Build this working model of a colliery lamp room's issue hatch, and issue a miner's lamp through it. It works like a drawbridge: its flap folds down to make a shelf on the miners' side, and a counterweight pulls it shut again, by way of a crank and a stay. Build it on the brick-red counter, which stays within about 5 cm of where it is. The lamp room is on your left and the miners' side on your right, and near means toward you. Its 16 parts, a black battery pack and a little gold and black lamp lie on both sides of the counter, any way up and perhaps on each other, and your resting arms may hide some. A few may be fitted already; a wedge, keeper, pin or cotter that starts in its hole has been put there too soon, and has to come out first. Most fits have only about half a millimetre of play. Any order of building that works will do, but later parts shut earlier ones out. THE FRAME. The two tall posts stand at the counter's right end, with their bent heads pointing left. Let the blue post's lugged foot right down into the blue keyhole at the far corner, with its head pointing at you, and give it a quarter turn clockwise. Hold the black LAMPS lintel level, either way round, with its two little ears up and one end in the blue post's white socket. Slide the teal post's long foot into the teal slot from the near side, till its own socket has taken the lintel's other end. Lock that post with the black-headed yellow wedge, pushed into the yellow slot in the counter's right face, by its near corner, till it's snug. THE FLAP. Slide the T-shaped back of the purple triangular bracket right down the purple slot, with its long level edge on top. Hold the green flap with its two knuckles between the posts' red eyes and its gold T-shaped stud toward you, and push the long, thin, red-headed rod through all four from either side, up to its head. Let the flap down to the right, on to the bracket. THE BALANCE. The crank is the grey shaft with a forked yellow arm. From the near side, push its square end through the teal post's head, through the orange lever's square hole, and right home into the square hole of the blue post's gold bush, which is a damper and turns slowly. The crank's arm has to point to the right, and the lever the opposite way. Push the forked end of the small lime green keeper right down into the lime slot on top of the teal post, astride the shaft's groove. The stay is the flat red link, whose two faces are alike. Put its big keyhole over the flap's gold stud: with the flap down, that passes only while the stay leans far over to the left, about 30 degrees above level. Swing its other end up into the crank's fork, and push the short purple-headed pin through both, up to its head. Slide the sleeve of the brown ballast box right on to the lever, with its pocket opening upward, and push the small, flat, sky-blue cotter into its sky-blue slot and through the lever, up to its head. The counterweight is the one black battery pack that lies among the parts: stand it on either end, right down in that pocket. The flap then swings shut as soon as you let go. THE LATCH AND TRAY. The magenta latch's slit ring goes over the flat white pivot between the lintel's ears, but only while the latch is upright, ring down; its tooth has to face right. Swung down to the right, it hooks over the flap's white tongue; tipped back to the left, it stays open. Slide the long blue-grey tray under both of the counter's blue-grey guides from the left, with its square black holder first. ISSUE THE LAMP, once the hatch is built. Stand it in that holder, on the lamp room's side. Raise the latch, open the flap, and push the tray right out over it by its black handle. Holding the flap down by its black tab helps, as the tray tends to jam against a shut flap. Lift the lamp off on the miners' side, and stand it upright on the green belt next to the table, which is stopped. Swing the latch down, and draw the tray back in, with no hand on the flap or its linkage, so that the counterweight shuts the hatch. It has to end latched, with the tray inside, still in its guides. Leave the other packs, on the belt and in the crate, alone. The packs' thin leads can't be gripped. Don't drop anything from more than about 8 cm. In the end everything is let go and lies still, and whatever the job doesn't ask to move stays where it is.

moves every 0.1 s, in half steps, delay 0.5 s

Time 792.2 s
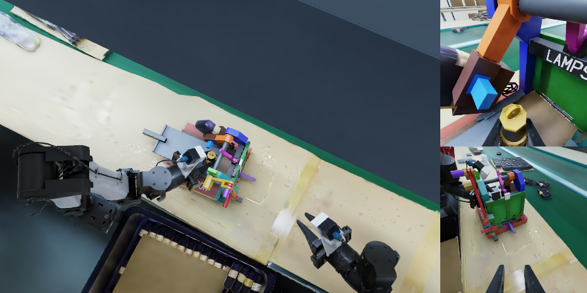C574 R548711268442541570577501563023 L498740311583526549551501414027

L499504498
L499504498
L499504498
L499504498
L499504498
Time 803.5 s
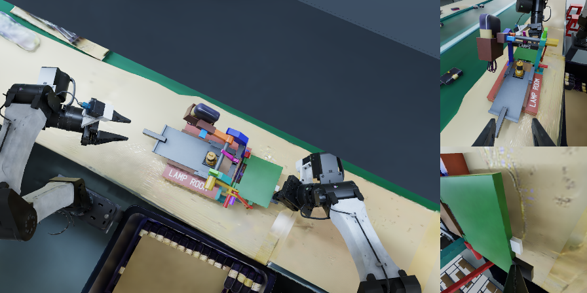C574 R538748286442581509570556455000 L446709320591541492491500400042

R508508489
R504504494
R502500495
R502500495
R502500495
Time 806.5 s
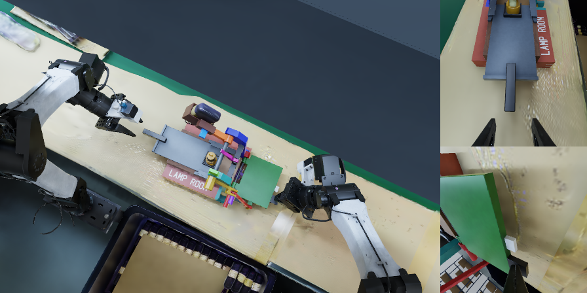C574 R539749285441580509570556455000 L444740331565570471461498408042

hold
hold
hold
hold
hold
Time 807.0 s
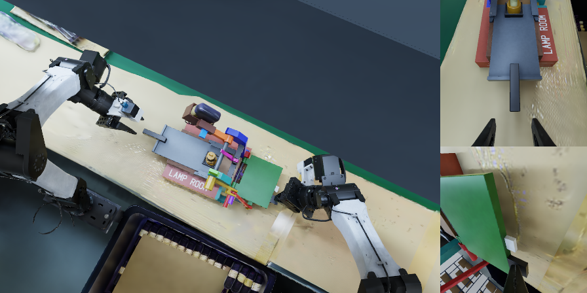C574 R539749285441580509570556455000 L445739332565571472459501409042

L508508494
L515514490
L522522487
L525528488
L523526493
L521522497501494497500
L519520498501494497500
L519518498501494497500
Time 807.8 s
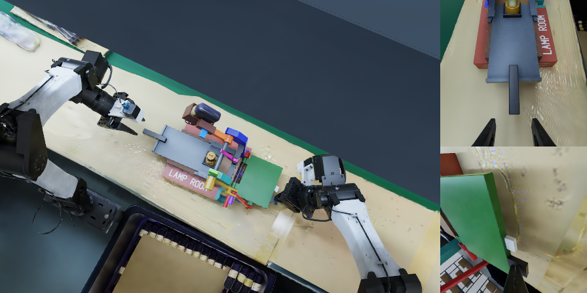C574 R539749285441580509570556455000 L446741331564571470457500409042

L517512498
L515508499
L512504501
L509502500
L506500499
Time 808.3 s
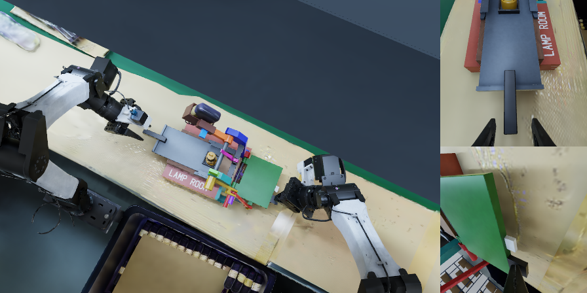C574 R539749285441580509570556455000 L449745329563571470457500410042

L505500497
L505500497
L505500497
L506496499
L504494500
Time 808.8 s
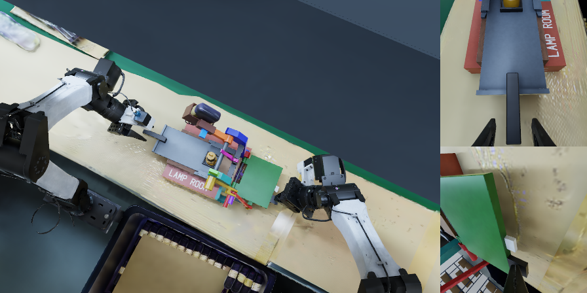C574 R539749285441580509570556455000 L451746329563572471458500409042

L503494501
L500496500
hold
hold
hold
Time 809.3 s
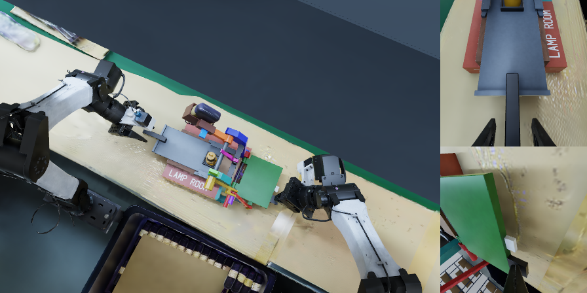C574 R539749285441580509570556455000 L451747329564571471460500409042

hold
L500500500500500500473
L500500500500500500473
L500500500500500500485
hold
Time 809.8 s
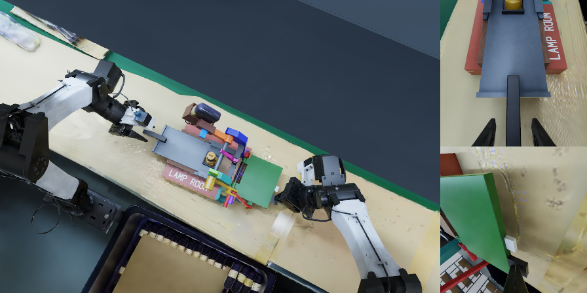C574 R539749285441580509570556455000 L451746329565570472460500409042

hold
hold
L500500500500500500485
L500500500500500500485
L500500500500500500487
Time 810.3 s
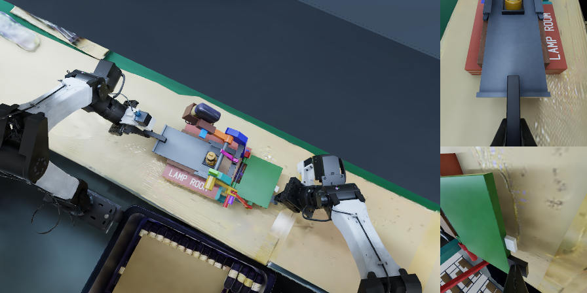C574 R539749285441580509570556455000 L451746329565570472460500409015

L500500500500500500487
L500500500500500500487
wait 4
L507500496
L516500492
L531500485
L542500482
L548500479
L550500480
L552500479
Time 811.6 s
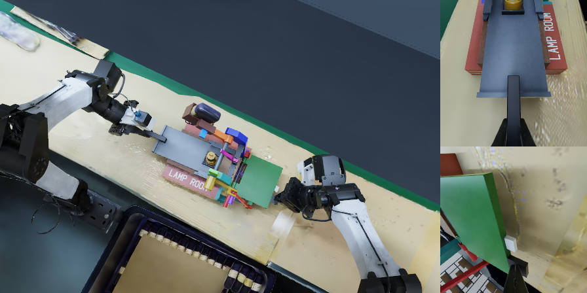C574 R539749285441580509570556455000 L452746329565570472460501409014

L552500479
L552500479
L552500479
L554500478
L554500478
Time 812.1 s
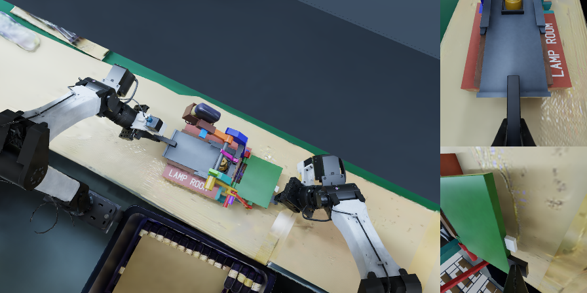C574 R539749285441580509570556455000 L461746325565571472459501409014

L554500478
L554500478
L550500480
L546500480
L540502483
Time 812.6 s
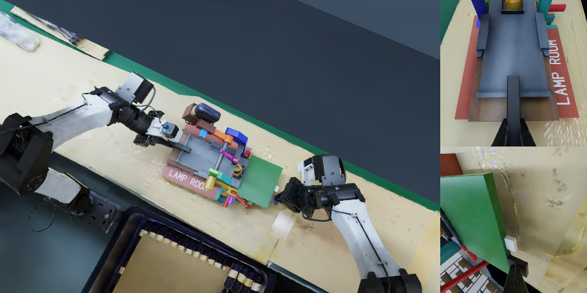C574 R539749285441580509570556455000 L471746320565571472459501409014

L537502484
L528502489
L522504494
L516504497
L515504495
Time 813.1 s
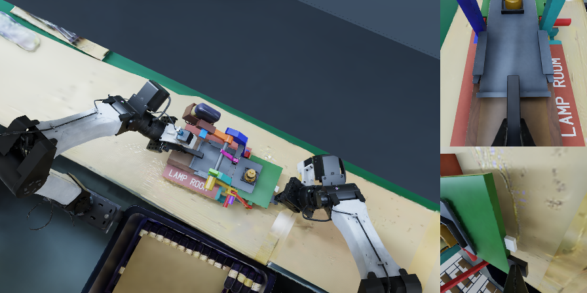C574 R539749285441581509570556455000 L479746317564571473460501408014

L516504497
L516502497
L515504495
L512502497
L506502499
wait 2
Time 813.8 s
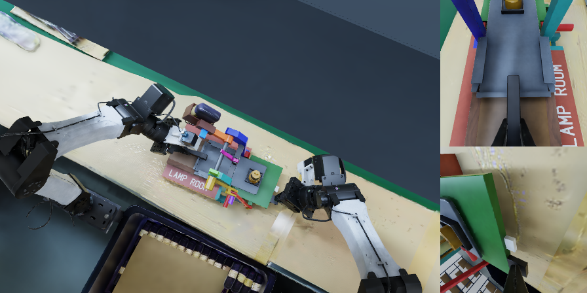C574 R539749285441581509570556455000 L481746316565572473461501408014

hold
hold
R500490500
R500480500
R504460500
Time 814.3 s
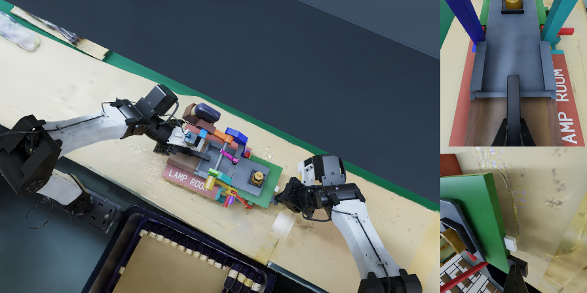C574 R540749285442581509570556455000 L482746315565571472460500408014

R506444499
R504420500
R504406500
R496396500516494492540
R490392498528488484540
R484404499544482472536
R475416503556478464511
R472440511561476457506
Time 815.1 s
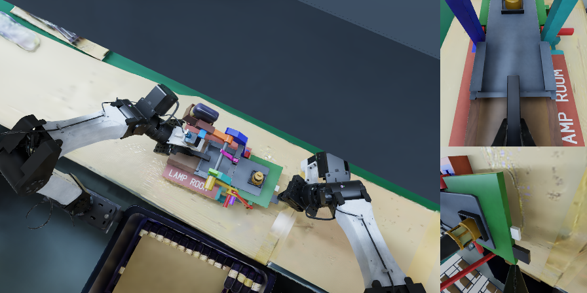C574 R541739286443581509570555454000 L483746315565571472460500408014

R476458523567478454500
R477482531568478453500
R480494536572480452500
R479500544574480455500
R479500548576480456500
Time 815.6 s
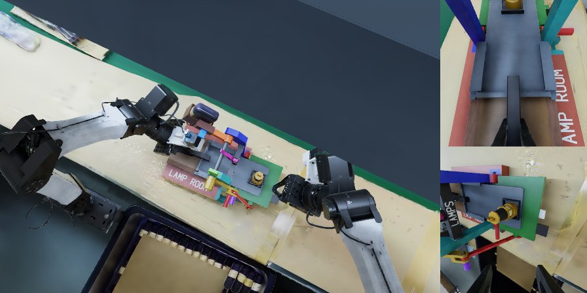C574 R537720285455585526583551476049 L483746315565571472460500408014

R483500551573484462500
R483496551567486469500
R483492548560488477500
R483488544554490483500
R483490537546492489500
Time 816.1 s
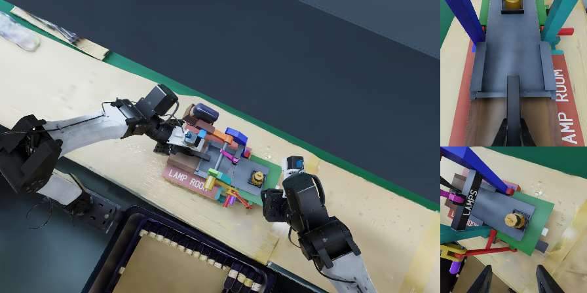C574 R532722285473582551596527506049 L483746315565571472460500408014

R483494533539492492500
R485504528530494497500
R485516523522496500500
R485512520517496503500
R484508517512496503500
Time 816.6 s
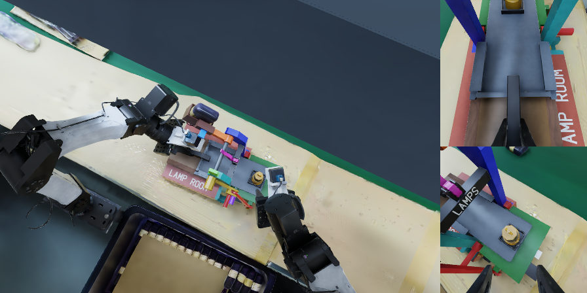C574 R530728288482570569598505520049 L483746315565571472460500408014

R485498514511498504500
R486496513510498502500
R487500511508498503500
R488502508505498502500
R490504507
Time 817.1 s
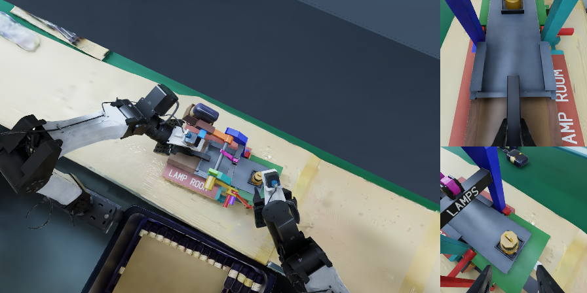C574 R530731290483564575598501522049 L483746315565571472460500408014

R493502504
R497500504
hold
hold
hold
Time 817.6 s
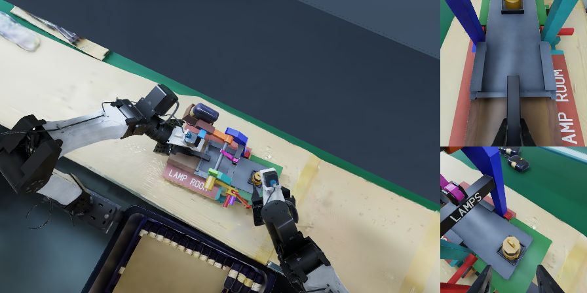C574 R528730291482562577597501522049 L483746315565571472460500408014

hold
hold
R499510507
R497518517497500499500
R494522525
